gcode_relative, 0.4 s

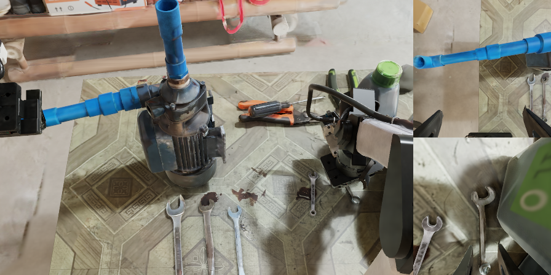R 317 -315 31, 26 -22 -94, 20 -94 27, 27. L 273 274 296, 43 -2 -90, 1 -100 3, 92. Camera -135 6 774, 61 -4 -79, -6 -100 0

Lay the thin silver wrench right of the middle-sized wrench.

T1 G91 G1 X3.0 Y-2.6 Z-10.9 A0.0 B0.0 C0.0 S27.2
